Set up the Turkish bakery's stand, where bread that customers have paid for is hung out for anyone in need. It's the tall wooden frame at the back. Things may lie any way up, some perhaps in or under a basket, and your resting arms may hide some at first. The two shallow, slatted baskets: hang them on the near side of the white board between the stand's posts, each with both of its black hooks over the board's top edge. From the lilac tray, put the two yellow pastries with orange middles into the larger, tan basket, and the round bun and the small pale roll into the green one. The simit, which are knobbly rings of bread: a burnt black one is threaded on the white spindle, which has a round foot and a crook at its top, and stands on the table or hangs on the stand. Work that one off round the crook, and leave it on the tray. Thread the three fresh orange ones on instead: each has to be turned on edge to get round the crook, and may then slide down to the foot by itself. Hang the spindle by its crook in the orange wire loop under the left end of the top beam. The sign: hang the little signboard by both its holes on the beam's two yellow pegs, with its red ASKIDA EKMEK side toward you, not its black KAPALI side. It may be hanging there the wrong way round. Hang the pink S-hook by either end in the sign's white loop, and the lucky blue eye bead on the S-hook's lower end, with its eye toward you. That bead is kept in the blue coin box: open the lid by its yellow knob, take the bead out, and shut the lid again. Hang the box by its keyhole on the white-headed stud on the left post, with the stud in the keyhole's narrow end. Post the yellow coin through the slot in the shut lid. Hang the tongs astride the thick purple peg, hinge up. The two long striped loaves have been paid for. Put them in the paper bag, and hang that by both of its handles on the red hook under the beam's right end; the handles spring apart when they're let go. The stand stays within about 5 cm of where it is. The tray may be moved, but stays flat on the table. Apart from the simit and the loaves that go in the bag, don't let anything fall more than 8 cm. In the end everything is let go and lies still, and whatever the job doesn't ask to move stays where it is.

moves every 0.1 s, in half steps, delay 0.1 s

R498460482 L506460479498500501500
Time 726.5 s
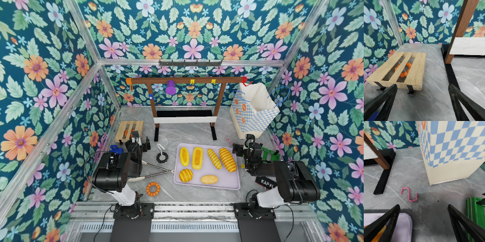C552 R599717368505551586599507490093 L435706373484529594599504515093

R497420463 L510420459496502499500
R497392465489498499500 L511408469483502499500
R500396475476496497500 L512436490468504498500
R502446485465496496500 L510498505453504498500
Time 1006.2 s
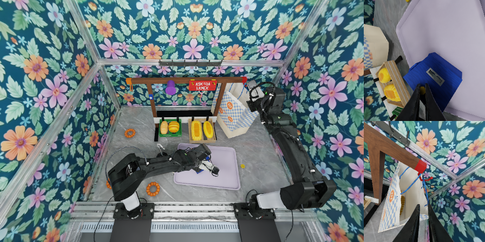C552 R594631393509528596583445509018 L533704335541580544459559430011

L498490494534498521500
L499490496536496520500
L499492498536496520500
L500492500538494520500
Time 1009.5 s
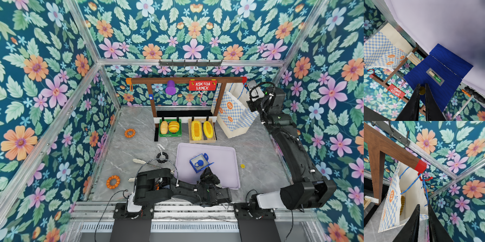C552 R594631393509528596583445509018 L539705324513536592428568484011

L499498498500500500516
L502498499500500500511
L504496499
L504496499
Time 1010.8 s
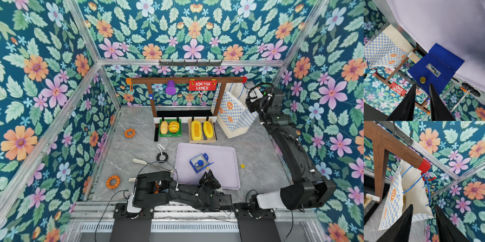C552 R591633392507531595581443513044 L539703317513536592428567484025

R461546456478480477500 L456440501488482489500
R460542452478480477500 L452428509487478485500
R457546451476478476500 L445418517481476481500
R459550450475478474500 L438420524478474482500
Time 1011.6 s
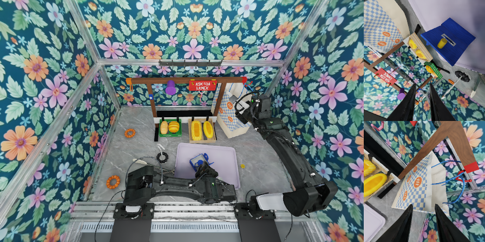C552 R578646383496549587562433541044 L529683322499544590444575463025

R462556447473478475500 L435462508480476477500
R461562443472478471500 L432470505481474472500
R472550450475482474500 L442478502482478476500
R471558448473480473500 L438480503485476471500
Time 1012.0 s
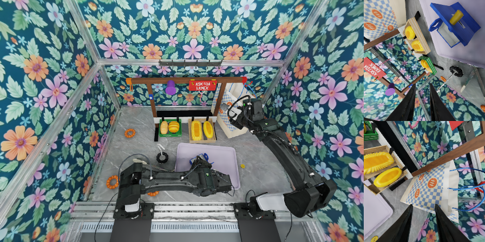C552 R570653378490559580549433555044 L521677325493550587458577452025

R472566446470480470500 L435486500486474469500
R475560453475484472500 L444492497487478473500
R470570453471482469500 L436498497487476473500
R470576451468480466500 L434506496488474470500
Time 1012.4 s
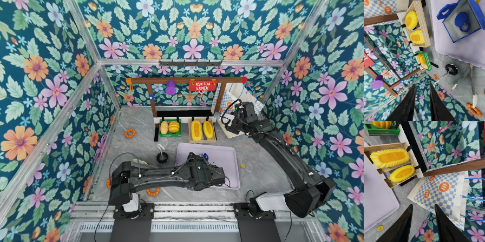C552 R563659372488567574535434566044 L513673328490553584476581446025

R478568457471484469500 L442508495488480476500
R477570453469482468500 L437504495489478472500
R476568449468480466500 L436504495488476468500
R482556455474482470500 L444508495490478474500
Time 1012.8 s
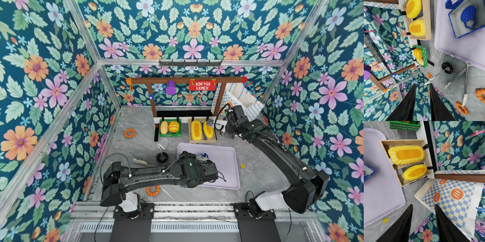C552 R557667367489576564521439576044 L505673329487556582493582443025

R476556451473480469500 L442506495488476470500
R476552449473480469500 L439508494488474468500
R480544456476482472500 L448510493488480474500
R479550452473480469500 L443506493489478472500
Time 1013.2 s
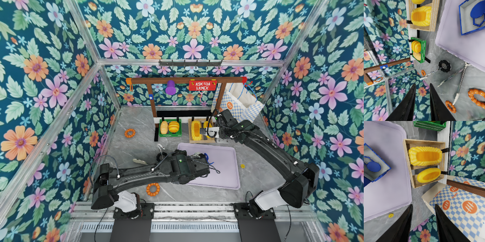C552 R550676361491584554505446584044 L497671330485559579513581442025

R480552450472478465500 L441508493488476470500
R484542455476482470500 L450512493488480474500
R480550450473480469500 L448510493489478472500
R483552447472478465500 L445510492488478468500
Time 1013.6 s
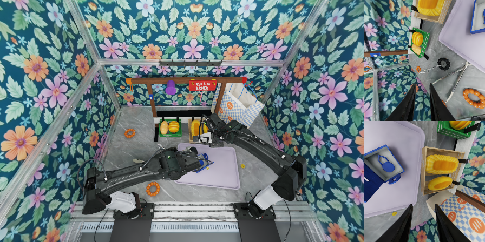C552 R543683357495589544491455589044 L488670332483562577531577444025

R487542452475480468500 L453514492488482474500
R486548448473478467500 L451510492488480470500
R486550443472476463500 L452510494490480468500
R491540451475480468500 L460514494489482472500
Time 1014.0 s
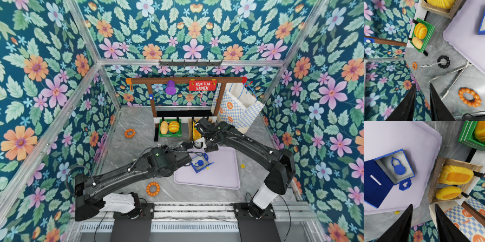C552 R537690352500594535477466591044 L480669333482566573547571448025

R487548445472478465500 L458510494490482469500
R490550442469476462500 L459510496491480465500
R495540449474478464500 L467514496490484469500
R492548442472476463500 L465510496492484467500
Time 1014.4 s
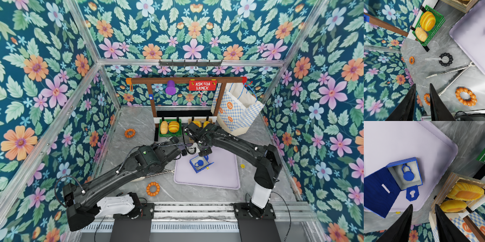C552 R529697347507596527464477591044 L470669334480569569563563455025

R492548435468474460500 L466510498490484463500
R497536444472478465500 L474512498492488469500
R513524454476484470500 L472508498494488466500
R533508464482492476500 L473508500492488463500
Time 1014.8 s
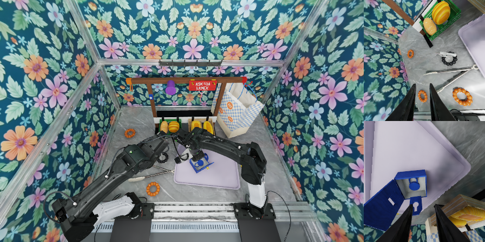C552 R522704343514597520453489588044 L461668334481573566577553464025

R537496472486496481500 L456506506493480458500
R534496475486496483500 L456504506494482456500
R534498475488496483500 L464502505496486455500
R534496475488496483500 L469502508498488453500
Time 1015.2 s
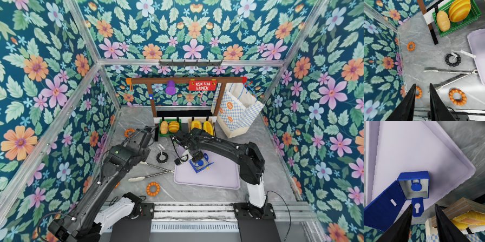C552 R523705342515597518452491587044 L448668335481578560591537481025

R531496478489498485500 L476500512498492454500
R526498481491498486500 L488494514502498460500
R520498485493498490500 L499488517506504465500
R515502489495500491500 L514482519511510474500
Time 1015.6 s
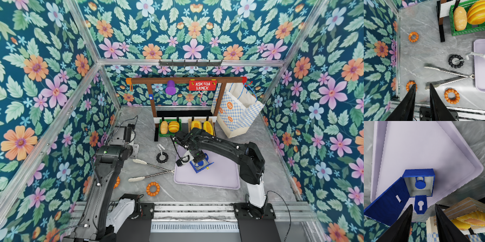C552 R525704340519597515451496587044 L438670335485583553598519497025

R508502493496500495500 L514480519512510477500
R503502497 L512480517512510479500
L506478519511508482500
R498504501 L506478519512508484500
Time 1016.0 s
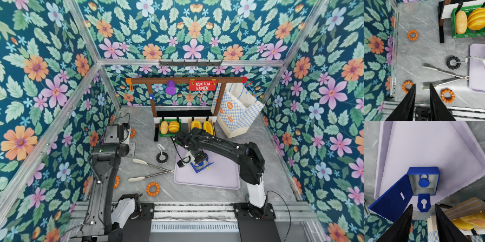C552 R527704339522597514450499587044 L435670335490585552599511502025

R498504501 L508480518512508484500
L507480515512508484500
L505480515512508484500
L511480515511510488500
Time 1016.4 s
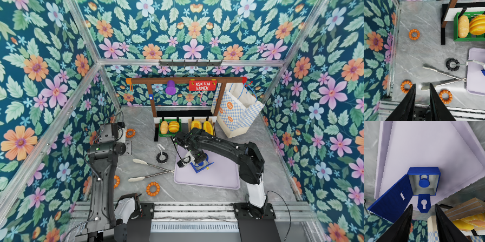C552 R527704339522597513450500587044 L432669336492585552600505507025

L519482513510514491500
L523482512511516494500
L522484510511514494500
L520484510511514494500
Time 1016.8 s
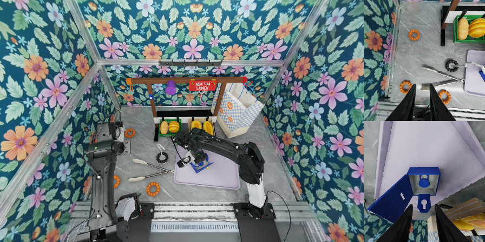C552 R527704339522597513450500587044 L431669337494585552600502508025

L520484510511514494500
L518484509510512497500
L511486509510508499500
L506488506508504500500
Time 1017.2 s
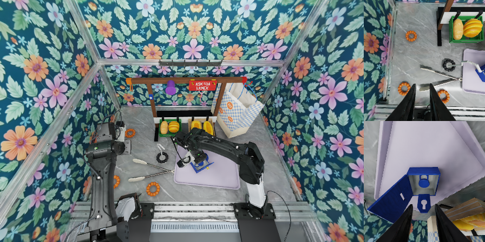C552 R527704339522597513450499587044 L433668337498584554600500504025

L502492506
L501498504
hold
hold
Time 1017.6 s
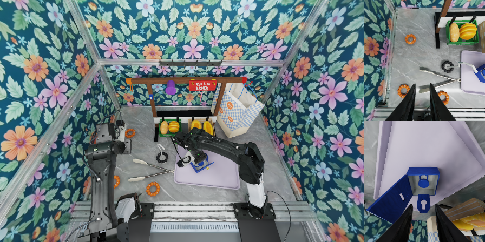C552 R527704339522597514450499587044 L434667338499582557600500502025

hold
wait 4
R489510499495500510493
R477522501491500519493
R469532501488502527495
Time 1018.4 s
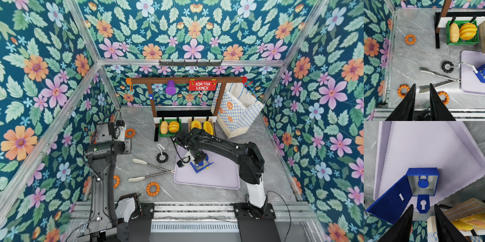C552 R526705339520597513450499587040 L434667338499582557600500502025

R465532503486500529500
R472520505491500526500
R489514506493500517500
R503512503493498511500
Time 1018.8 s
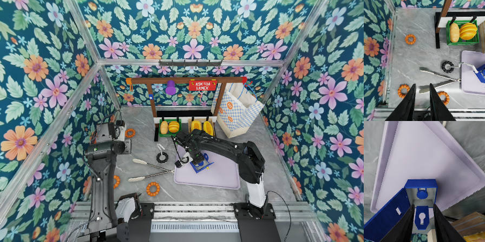C552 R522710338510599507451499587038 L434667338499582557600500502025

R511508503494498506500
R516506503495498504500
R513504502
R513504502497500503500
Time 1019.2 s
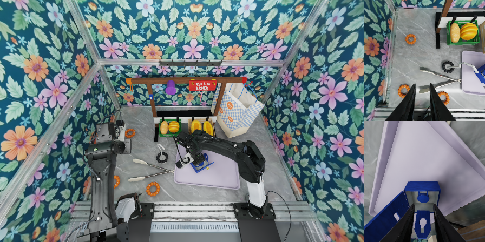C552 R523713338509600503451502587038 L434667338498582557600500503025

R515504502
R514498504497500503500
R510494505
R506488505
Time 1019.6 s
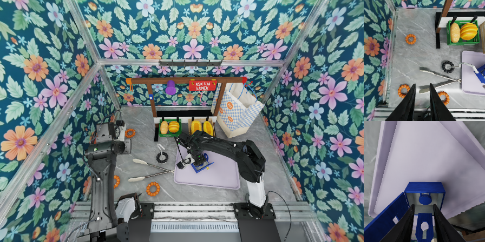C552 R525715337510600501451504587038 L434667338498582557600500503025

R504488505
R504488505
R504488505
R502488506
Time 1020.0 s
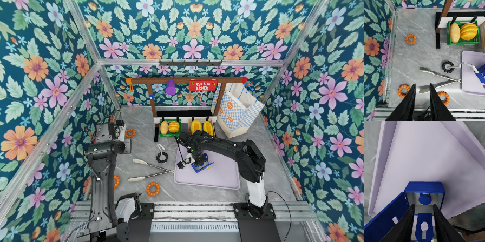C552 R525715337510600500451504587038 L434667338498582557600500503025

R501488502
R500488500
R498490501
R500494500
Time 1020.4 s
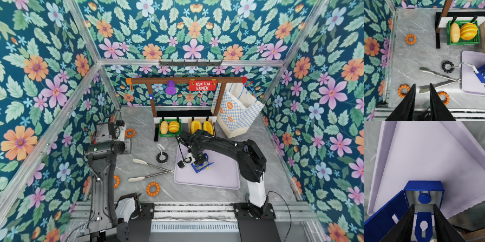C552 R525714338508600501451504587038 L434667338498582557600500503025

hold
hold
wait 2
R503516501
R504530501
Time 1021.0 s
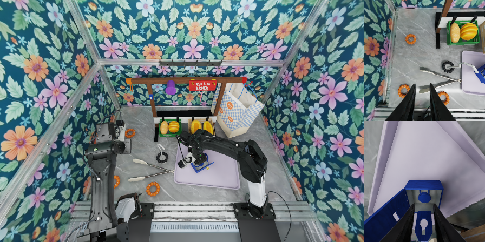C552 R525714338508600501451503587038 L434667338498582557600500503025

R503536501
R499534504
R496528508
R496528508
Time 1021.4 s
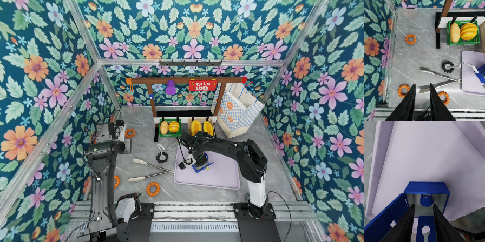C552 R526718337508600500451504587038 L434667338498582557600500503026

R497528505
R499528504
R499532503
R501534502
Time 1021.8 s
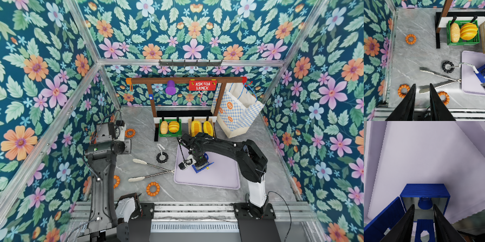C552 R526720338507600501451502587038 L434667338498582557600500503026

R501536502
R501536502
R501534502
R501534502
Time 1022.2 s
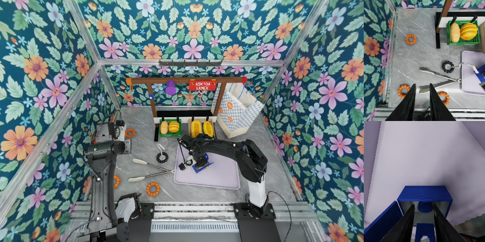C552 R526722338506600502451501587038 L434667338498582557600500503026

R503536501
R503536501
R504536499
R504536499496500495500
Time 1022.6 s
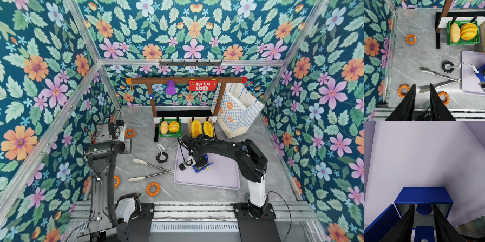C552 R526723338506600503451501587038 L434667338498582557600500503026

R504532499496500495500
R502530499496500495500
R502528499496500495500
R504528499496500495500
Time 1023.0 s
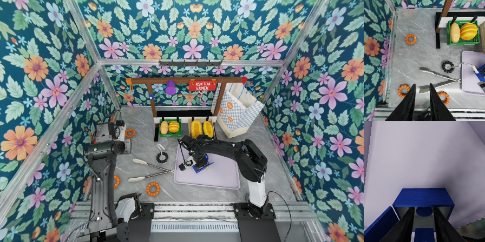C552 R526724338505600503451500587038 L434667338498582557600500503026

R504528499496500495495
R504528499496500493495
R504522499496500495490
R502512499499500496490
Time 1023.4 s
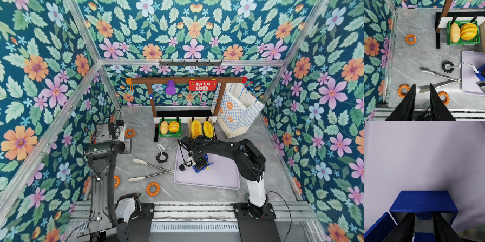C552 R527727338507600501451502587032 L434667338498582557600500503026

R501500502500500500490
R499500503500500500490
R499500503500500500495
R500500500500500500495
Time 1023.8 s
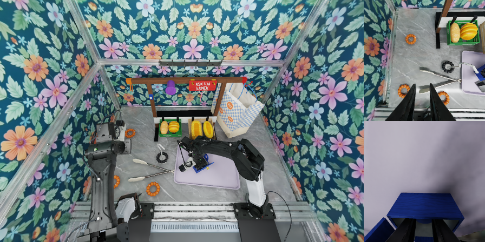C552 R527727338508600501451503587029 L434667338498582557600500503026

R499500503500500500495
R499500503500500500505
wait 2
R498488501 L516496503504516499530
R496476499 L534494508510530497530
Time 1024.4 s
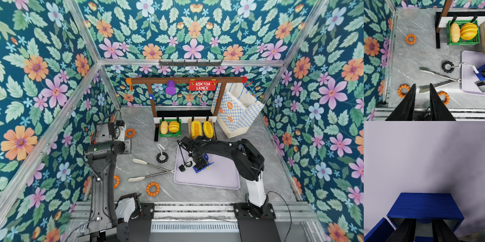C552 R527727338508600501451503587029 L434667338498582557600500503032

R496468499 L550490512515544495517
R497464497 L557488514519550494500
R500462494 L562482516523554495500
R501460491 L563480520527556493500
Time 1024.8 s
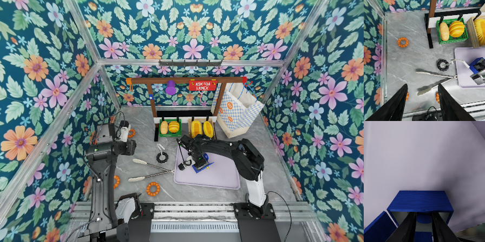C552 R526725339507600501451503587029 L439667338510581558599497487055

R502452485498500501500 L565478519527558493500
R504444478494500500500 L565478519527558493500
R494420481493502513500 L564476518527558493500
R481398485495506523500 L564478518527558493500
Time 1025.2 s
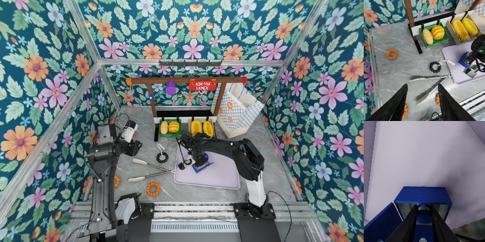C552 R526722338509600499451505587029 L447665340527574561593496463055

R481404487497506524500 L548482514523546495500
R477408493501506529500 L550482513523546495500
R477420495501506531500 L555482514525548494500
R474424498501508535500 L561480514525554492500
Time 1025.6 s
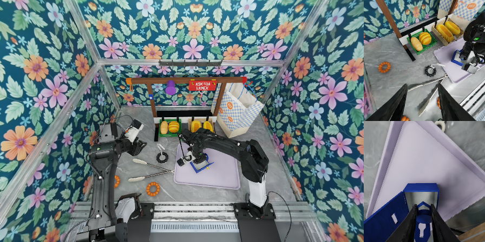C552 R523712338499600498452502588029 L454664342541569560583498445055

R468420504504508539500 L563480514527556492500
R467406508506510544500 L564478511529558491500
R468394510509512548500 L566474511531558490500
R470388512509514549500 L566472509530558488500
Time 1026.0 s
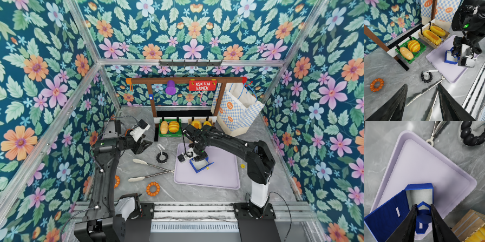C552 R521705339486599497456496590029 L462663344557563553568500427055

R474388510508516552500 L563470507530558488500
R469394508505512555500 L561466508532558488500
R463402503502510558500 L563458507534558489500
R460414498498506561500 L563458505534558487500
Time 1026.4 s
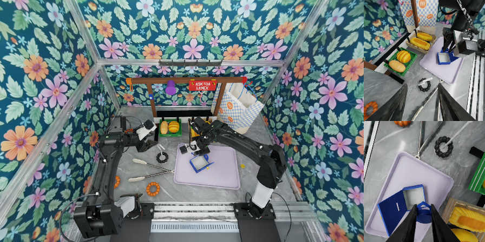C552 R519693342466594502464485592029 L470663346571557541548504412055

R457418497497504564500 L562458504534558487500
R456418499498500566500 L559462500531556486500
R452414500499498570500 L560464496529556485500
R452412500501498569500 L559466494527556485500
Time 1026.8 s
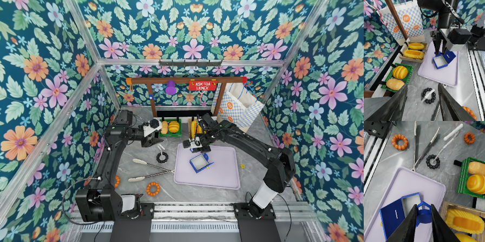C552 R516687343445584501472481594029 L478661348581551528524515404055

R451408499501496571500 L558468492524556484500
R452404500501496571500 L543472489517542486500
R452400500502494573500 L524476484510526486500
R456398499504494572500 L510478480505514488500
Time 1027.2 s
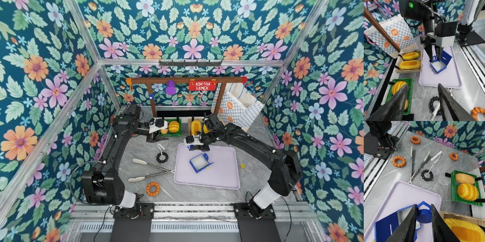C552 R512682344426567499479478595029 L485659350587547513502524403055

R458394499504494574500 L509478482503510489500
R460390498506494573500 L508478485503508489500
R462384499506494573500 L507478487501508489500
R464380499508492573500 L507480489501506489500
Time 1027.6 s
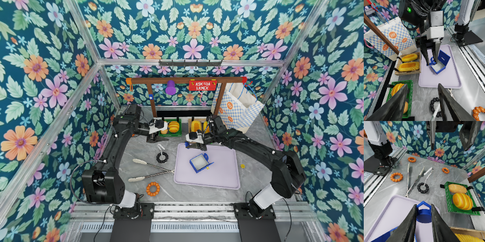C552 R507678346411545498487478597029 L486658349588545511499525403055

R468378498509492575500 L504486492500504492500
R471380494510492570500 L503496495
R475390493510492564500
R479404492509494556500
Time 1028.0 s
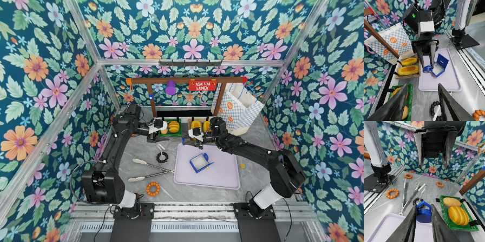C552 R503670348402519498494477597029 L487656347591542509498526403055

R486422490509494541500
R491428486510496537500 L499504503
R494430487511496534500 L499504503
R493438485509496535500 L498504501
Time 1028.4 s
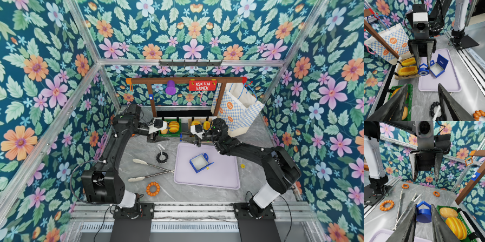C552 R501664349400503499498476597029 L487656347591541509498526403055

R491444486506496534500
R493446483506496532500
R495448478508496527500
R499452477509496520500
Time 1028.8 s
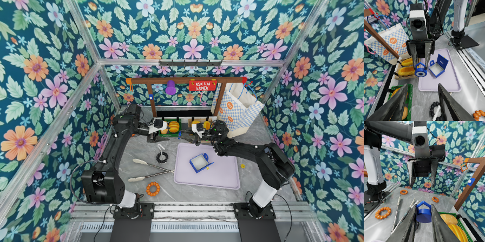C552 R499661350400492498500477597029 L487656347591541509498526403055

R501458477507498517500
R500464479506498513500
R500470479506498511500
R499472484507500510500
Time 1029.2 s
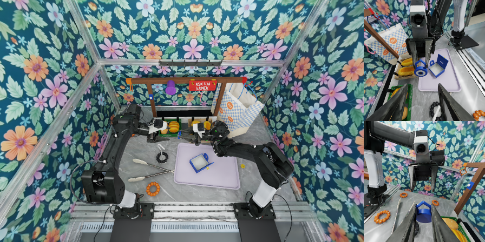C552 R499659349401488497500476597029 L487656347591541509498526403055

R501474491507502508500
R503478495506502506500
R503482497503502503500
R503486497
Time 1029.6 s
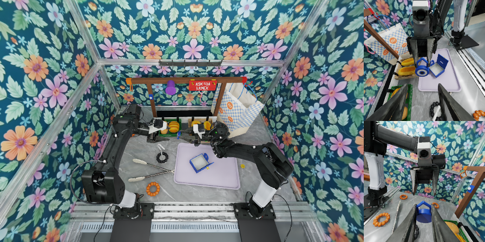C552 R499657348401485496500475597029 L487656347591541509497526403056

R503490497
R501494497
hold
R498504501
